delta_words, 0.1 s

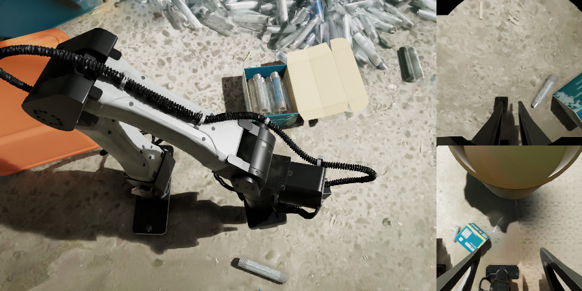R 124 442 -277, 44 90 -1, -2 0 -100, 94. L 95 668 165, 22 97 -7, 11 -9 -99, 25. Camera 750, 0 91 42, 100 0 0

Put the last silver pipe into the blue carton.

R right 0 tipaway 0 L left 2 down 13 near 46 tipnear 3 cw 14 close 1
